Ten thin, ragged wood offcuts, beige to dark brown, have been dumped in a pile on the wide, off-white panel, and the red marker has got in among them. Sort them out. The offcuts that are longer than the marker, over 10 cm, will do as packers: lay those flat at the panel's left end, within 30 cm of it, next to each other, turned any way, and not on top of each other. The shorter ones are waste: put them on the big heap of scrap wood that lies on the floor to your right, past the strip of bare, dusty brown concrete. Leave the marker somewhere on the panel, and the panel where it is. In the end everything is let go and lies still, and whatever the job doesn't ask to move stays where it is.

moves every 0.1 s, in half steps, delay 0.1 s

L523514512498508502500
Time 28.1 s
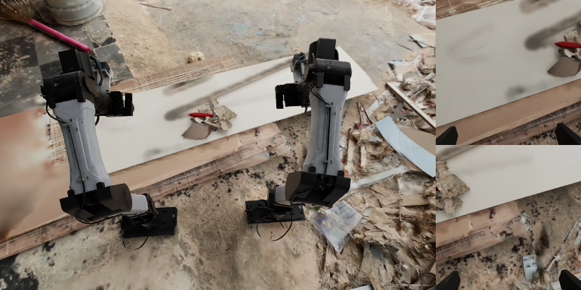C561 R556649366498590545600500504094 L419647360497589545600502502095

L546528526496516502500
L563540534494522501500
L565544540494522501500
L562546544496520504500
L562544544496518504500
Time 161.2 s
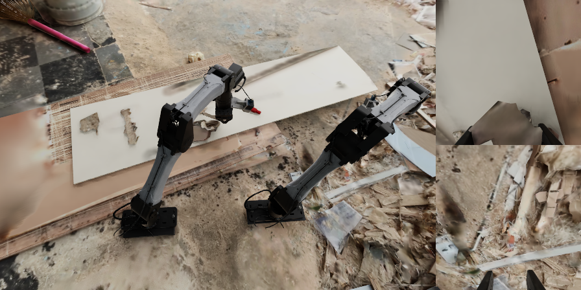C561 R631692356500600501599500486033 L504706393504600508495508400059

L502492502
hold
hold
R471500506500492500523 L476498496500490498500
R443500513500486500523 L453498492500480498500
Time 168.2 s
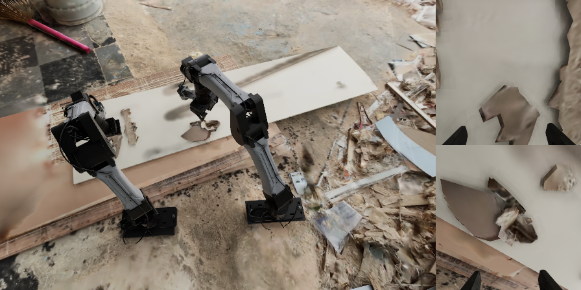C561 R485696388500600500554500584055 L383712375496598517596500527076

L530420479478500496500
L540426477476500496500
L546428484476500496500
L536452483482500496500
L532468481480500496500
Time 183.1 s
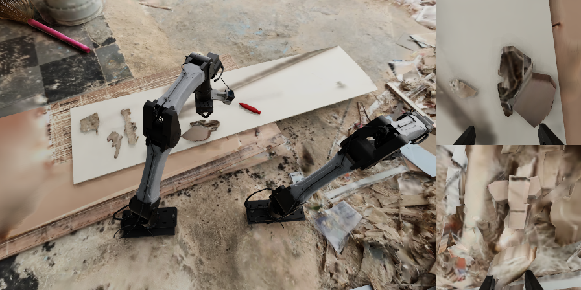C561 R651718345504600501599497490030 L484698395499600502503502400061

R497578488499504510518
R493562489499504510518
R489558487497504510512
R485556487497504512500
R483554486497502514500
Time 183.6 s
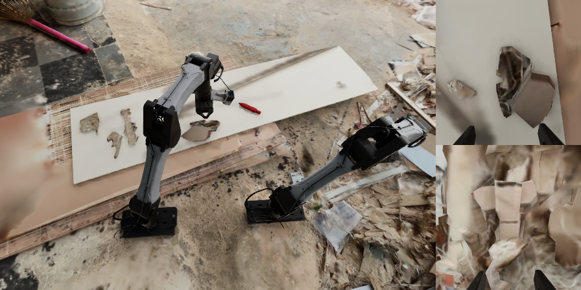C561 R653723345505600502599495488047 L484698394500600501503501400061

R483554484497502514500
R485520485495502512500
R488480481493502507500
R486444479492502505500
R481416482494502503500
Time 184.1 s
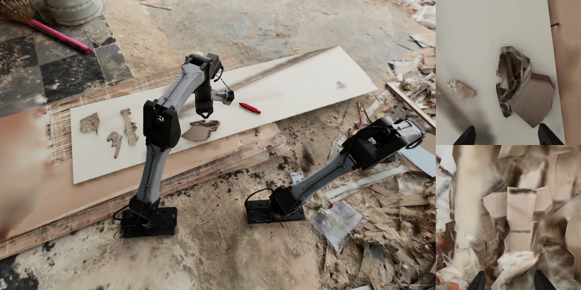C561 R650725346500600504599501488047 L484698394500600501503501400061

R483404490
R472390500
R461374507501500492500
R461378509501500492500
R445386513501498494500
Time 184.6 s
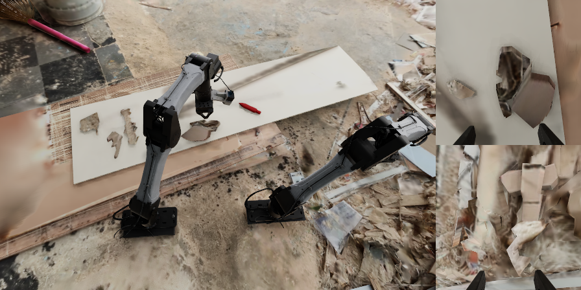C561 R646715343498600500599502486047 L484698394500600501503501400061

R433404512
R431418508
R447434503
R458440502
R460444502
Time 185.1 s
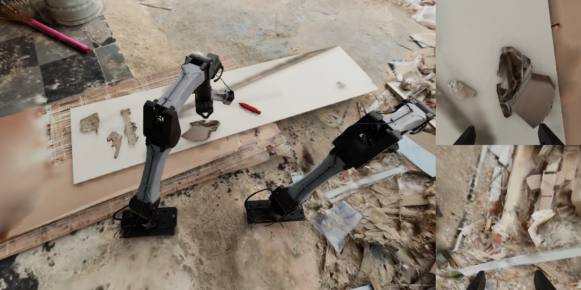C561 R638703346498600500599502487047 L484698394500600501503501400061

R460444502
R461444505
R468446503
R470450501
R472454502
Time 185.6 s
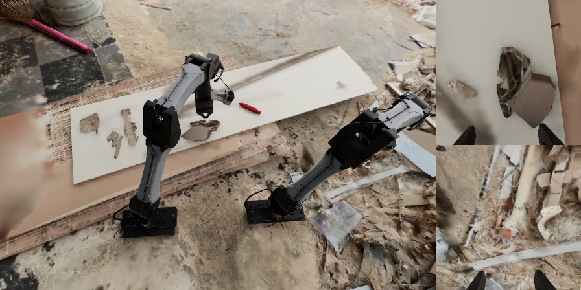C561 R633699347498600500599502486047 L484698394500600501503501400061

R472454502
R472454502
R476456500
R480460498
R484464499
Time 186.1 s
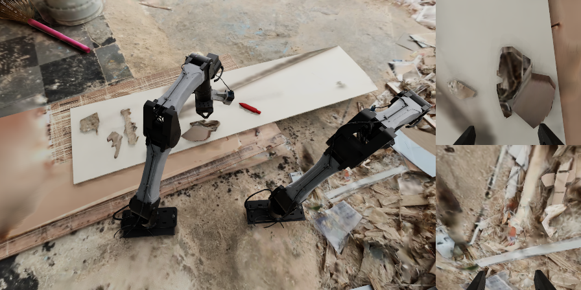C561 R630696347498600500599502486047 L484698394500600501503501400061

R484466499
R486466499
R488470499
R494480499
R498494500
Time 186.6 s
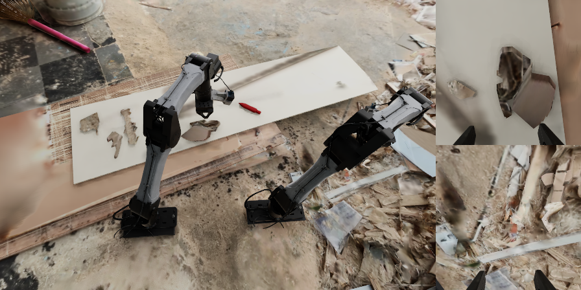C561 R629692347499600500599501487047 L484698394500600501503501400061

hold
R502504502
R502504502
R502502502
R504504502
R502504502
R504502502
R504502502
R504502502
R502502502
R502502502 L514518499501502490495
R502502502 L526534498500502482495
L532536497502502474490
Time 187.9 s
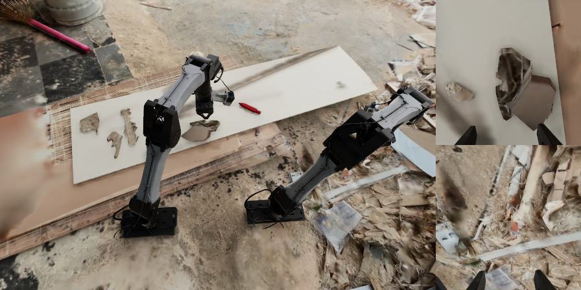C561 R628691347499600500599501487047 L484702393500600499503499400058

L533502511510502475492
L535482517514502473495
R504502500 L534470523518502474500
L529474515514502475500
L525476512512502479500
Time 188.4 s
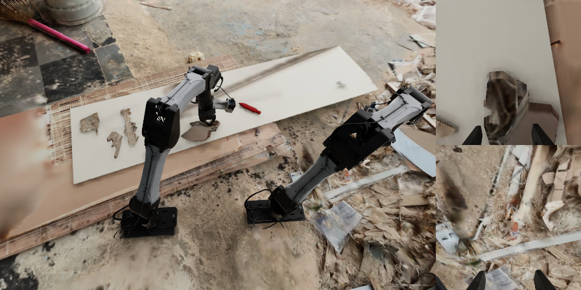C561 R628691347499600500599501487047 L488711392510599496502495400049

L523476514512502479500
L521474512512502481500
L521472510512502481500
L521470512512502481500
L519466514511502485500
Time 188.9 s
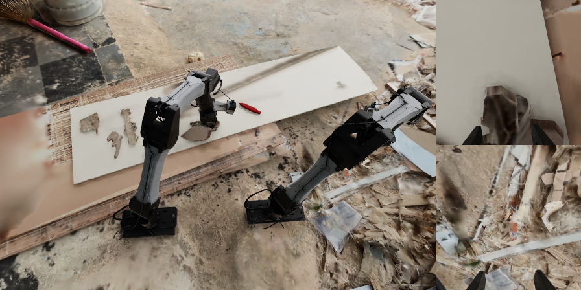C561 R628692347500600500599500487047 L491715391517599496502495400049

L515462513511502487500
L511460513511502489500
L507460511511502491500
L505462508509502493500
L505462507509502493500
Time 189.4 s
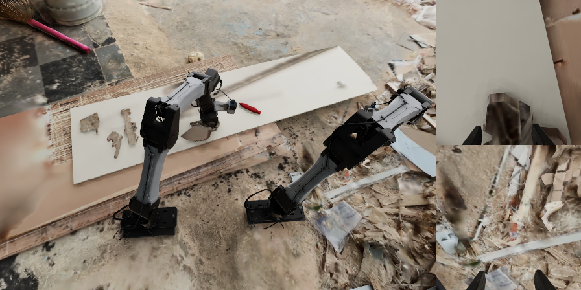C561 R628692347500600500599500487047 L492715392520598497502497400049

L505464507509500493500
L504474504507500495500
L502490502
L500506500
L498510498
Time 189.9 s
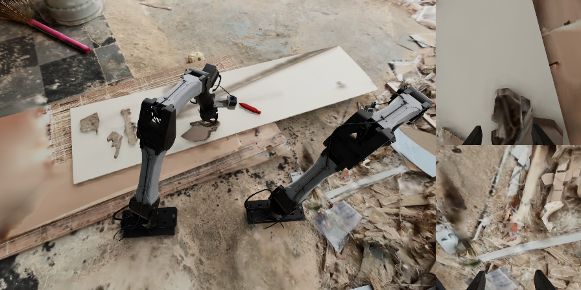C561 R628692347500600500599500487047 L493709393524597502501501400049

L498510498
L500508500
L500508500
L500508500
L500506500
L500506500
L500506500
L500506500
L502522500
L504534500
L504542498
